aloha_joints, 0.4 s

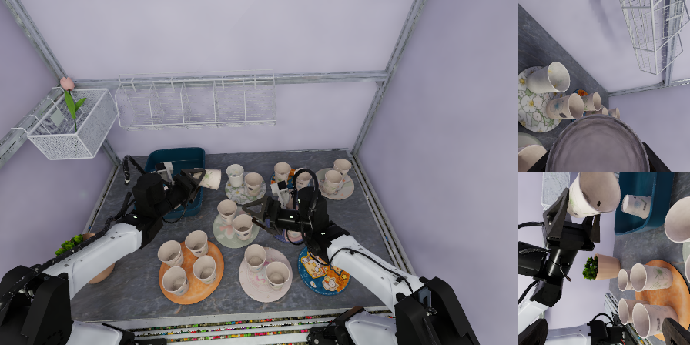R joints 23 73 40 15 -45 65, 292 -51 225, 34 91 -22, 12 -28 -95, 92. L joints -19 87 52 21 17 -68, 430 107 236, 79 -57 -23, 0 -37 93, 59. Camera -63 -49 818, 65 -4 -76, -6 -100 0
[-0.328, 1.514, 0.911, 0.370, 0.300, -1.190, 0.63, 0.400, 1.278, 0.703, 0.260, -0.784, 1.126, 0.99]

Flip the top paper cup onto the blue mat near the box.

[-0.571, 1.523, 0.755, 0.778, 0.131, -1.577, 0.51, 0.432, 1.473, 0.707, 0.769, -0.721, 1.574, 0.99]
